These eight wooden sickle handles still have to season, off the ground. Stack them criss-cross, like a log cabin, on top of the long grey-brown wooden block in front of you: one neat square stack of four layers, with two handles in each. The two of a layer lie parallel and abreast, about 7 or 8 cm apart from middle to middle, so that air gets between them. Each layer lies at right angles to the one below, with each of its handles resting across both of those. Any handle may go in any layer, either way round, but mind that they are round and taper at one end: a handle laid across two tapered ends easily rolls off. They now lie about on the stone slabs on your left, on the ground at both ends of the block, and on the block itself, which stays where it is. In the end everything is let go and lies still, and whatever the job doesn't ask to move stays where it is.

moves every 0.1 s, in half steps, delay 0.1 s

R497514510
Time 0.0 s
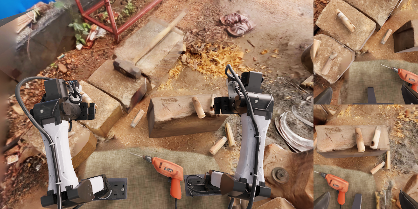C561 R565677342499589545600499504092 L418678337499589546600499504092

R496530518500496500500
R491550533500494500500
R486564541500492500500
R480584554498488500493
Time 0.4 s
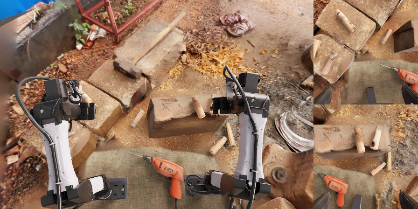C561 R565684346499589545600499505092 L418678337499589546600499504092

R477602561498486502493
R475618567496486501492
R472626569494484501495
R470628571494482501493
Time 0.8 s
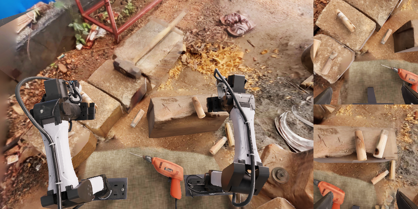C561 R563701357496589545599499510082 L418678337499589546600499504092

R470630571496482501495
R471622565496482501495
R470612558496482501500
R471590550496482501500
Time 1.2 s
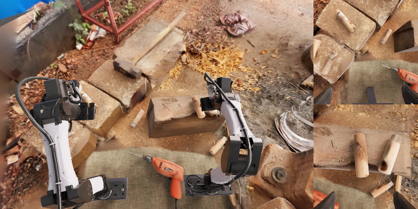C561 R560723370494590542599499517075 L418678337499589546600499504092

R472576545497484504500
R475554535499486504500
R478540527502488502500
R481518520502490502500
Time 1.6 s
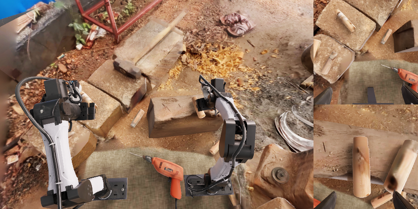C561 R558737376492592539598500521075 L418678337499589546600499504092

R482506512502492502500
R484500510504494503500
R484496510504494503500
R484496510504494503500
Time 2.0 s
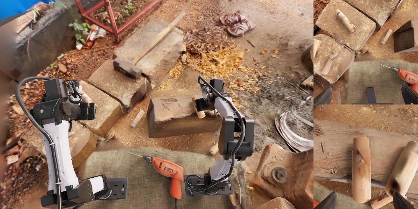C561 R558739377491592539597499523075 L418678337499589546600499504092

R484496510504494503500
R487496508504494503500
R493498507
R495498505
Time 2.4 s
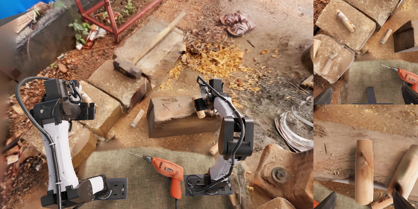C561 R556738377490591540597500525075 L418678337499589546600499504092

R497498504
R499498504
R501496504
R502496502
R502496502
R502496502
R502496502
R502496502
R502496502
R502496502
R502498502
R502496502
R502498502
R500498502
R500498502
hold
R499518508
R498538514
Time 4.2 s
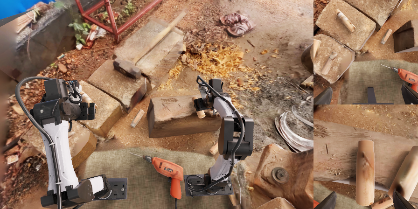C561 R556739378489591540597500526075 L418678337499589546600499504092

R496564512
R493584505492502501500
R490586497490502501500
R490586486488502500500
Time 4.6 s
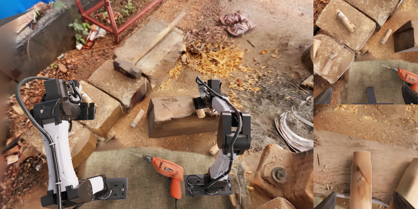C561 R556745384489589544597499526075 L418678337499589546600499504092

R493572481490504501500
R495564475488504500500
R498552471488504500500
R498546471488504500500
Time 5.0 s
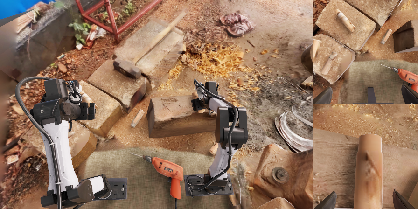C561 R555752386489589544596499526075 L418678337499589546600499504092

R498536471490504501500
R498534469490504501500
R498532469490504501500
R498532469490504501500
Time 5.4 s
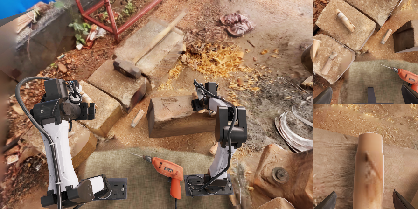C561 R555754386489589544596499526075 L418678337499589546600499504092

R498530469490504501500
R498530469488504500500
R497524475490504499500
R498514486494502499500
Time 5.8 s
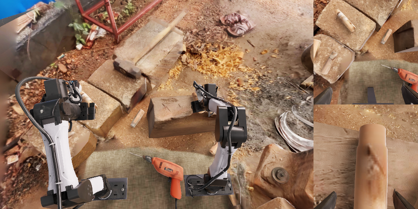C561 R555756384489590542597500526075 L418678337499589546600499504092

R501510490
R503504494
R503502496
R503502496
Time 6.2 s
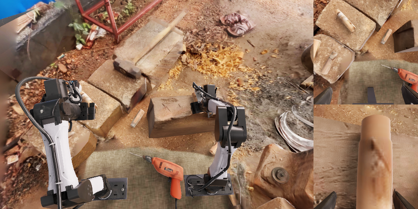C561 R554757383489591541597501525075 L418678337499589546600499504092

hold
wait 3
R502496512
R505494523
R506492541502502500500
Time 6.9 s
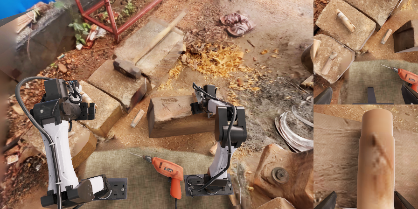C561 R554758382489591539597501525075 L418678337499589546600499504092

R508486562506504499500
R508490560506504499500
R509492552506504499500
R507492537506502501500
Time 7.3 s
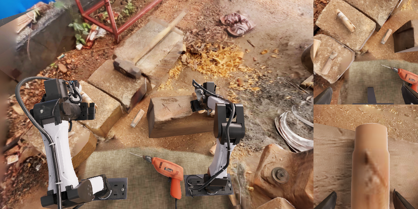C561 R555758387490592538597501524074 L418678337499589546600499504092

R504492529
R505492525
R505492525
R505492525
R505492523
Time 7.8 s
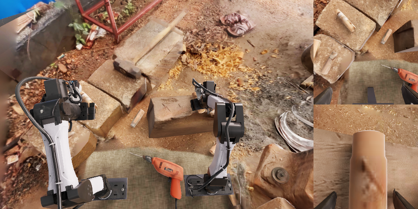C561 R555758388490592538597501524074 L418678337499589546600499504092

R505492519
R504492517
R502492514
R501492510
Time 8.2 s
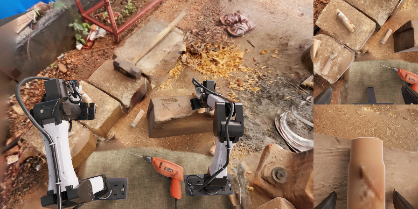C561 R555758390490592539597501524074 L418678337499589546600499504092

R501492508
R501492506
R499492506
R499494504
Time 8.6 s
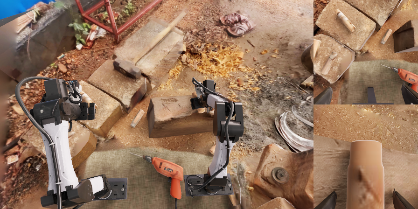C561 R555758390490591539597501524074 L418678337499589546600499504092

R500494502
hold
hold
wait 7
R500498500500500500460
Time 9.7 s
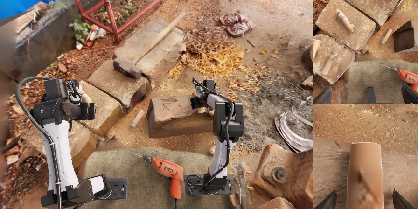C561 R555758391490591540597501524074 L418678337499589546600499504092

R500498500500500500460
R500498500500500500460
R500498500500500500461
R498498500500500500461
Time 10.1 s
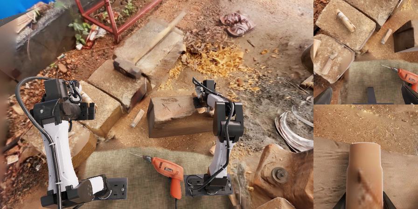C561 R555758391490591540597500524040 L418678337499589546600499504092

R498498500500500500461
R500482498 L494512511500496500500
R501466494 L489524523500492500500
R481444489 L478546539498486500500
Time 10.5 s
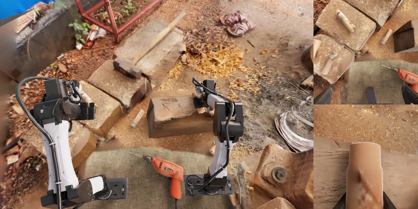C561 R555758390490592539597501524040 L418678338499589546600499504092

R465424491506504499490 L471564550496480499500
R426432498508508499490 L461584565496474499495
R387456496506510497490 L453596574496470499495
R372484490500514498490 L449608580494464499494
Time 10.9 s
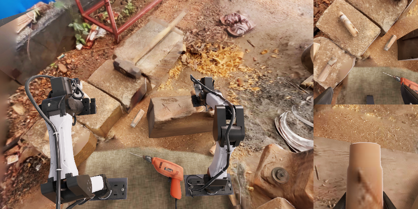C561 R548749389489591540597501523040 L414689348495588547599499512089

R379496487499520496490 L442614581492460499500
R406494495501522496490 L440616583492458499495
R425494502503522494490 L438616582494456499500
R449500505503520494490 L436616582496456499495
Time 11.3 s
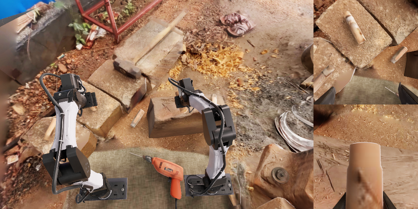C561 R526747386489591540598503520040 L406707365488589544596499528082

R464510501501518494490 L436616582496456499500
R484516500499512494490 L436614584496456499500
R496518499497508492490 L434602594500456500500
R504516501497506492490 L434582596504458503495
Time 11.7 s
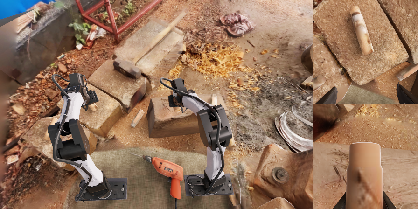C561 R520746386492591542599503513040 L398733381481592535588500548078

R502516502499504492490 L435572592506460503494
R500516502499502492490 L443558579507466505495
R500516500499502494490 L448550570507470505500
R500512500 L456534553507474505500
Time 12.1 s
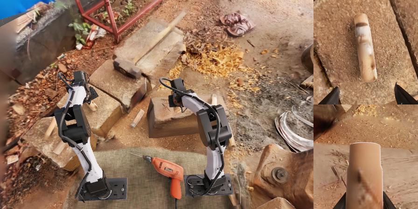C561 R520747386494591541599501512040 L391747393476592531579501561072

R500506500 L461522545508478503500
L470506528506484503500
L477496519505490505500
L483492510503492505500
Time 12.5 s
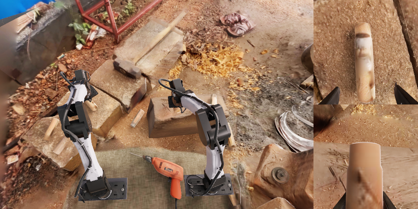C561 R520748386495591541599500511040 L388750397473591530575500566072

L483492510503494505500
L484492510504494503500
L484494510504496503500
L487496504
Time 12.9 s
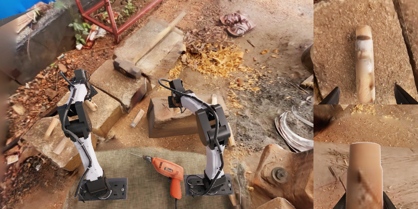C561 R520748386496591541599500511040 L388750398472591531574500567072

L492502501
L496502501
hold
hold
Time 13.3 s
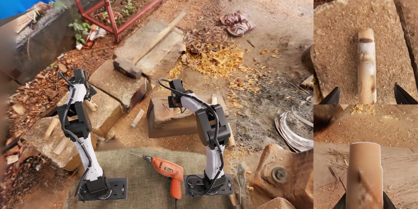C561 R520748386496591541599500511040 L386750398471591531573500568071

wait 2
R500516500 L495518507500498500500
R500530500 L490536513
R503544494 L484562514500496500500
R504554484492498497490 L483576510
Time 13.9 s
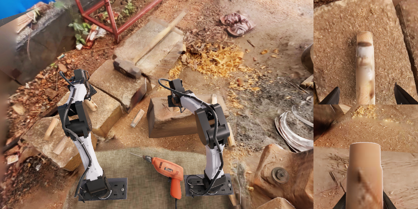C561 R520749389495590544599501511040 L385753401471590532573499568071

R507554479490498497490 L485572508
R510554473490498497490 L489562507
R510544473490498497490 L493542507
R510540469490498497490 L495530507
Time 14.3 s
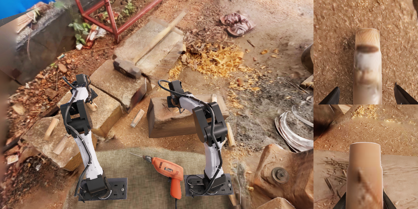C561 R519753390494589545599501511040 L383765402471591530572500570071

R510534471490498497490 L495518505
R510530471490498497490 L495514503
R510528471490498497490 L498508502
R510528471490498497490 L498504500
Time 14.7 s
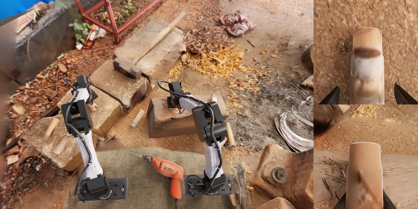C561 R519754390494589545599501511040 L382768402471591531572500570071

R510528471490498497490
R507522477492498497490
R504512486
R503506492
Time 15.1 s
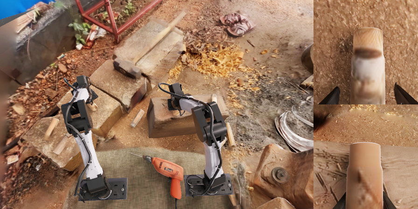C561 R520757387495591542599500511040 L382768403470591531572500570071

R501502496
hold
hold
hold
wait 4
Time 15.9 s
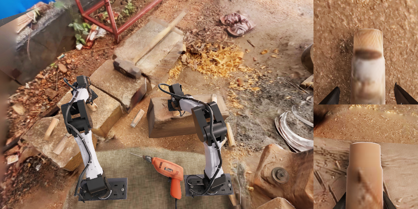C561 R520758386496591541599499512040 L382768403470590531572500570071

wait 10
R500498500500500500527 L502502498498498500460
R500498502500500500527 L502502498498498500460
R500498502500500500523 L502502500498498500460
L500500500500498500461
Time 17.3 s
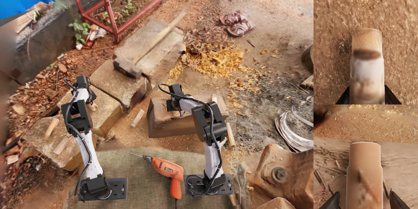C561 R520758386496591541599499512066 L382769403471590531572500570041

L500500500500498500461
L502500500500498500461
L500500500
R499480504 L505484497
R499462504 L507466493
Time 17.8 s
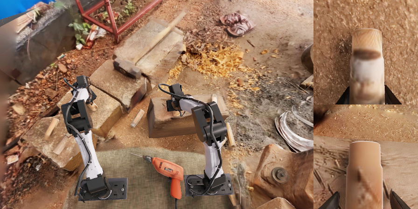C561 R521759385496592539599499512066 L382769403470591531572500570040

R499428508 L530444488500502500490
R498394514510502503500 L549420485502506502490
R526378500514514504500 L589416482504512503490
R553374483515526506500 L626418491510520503490
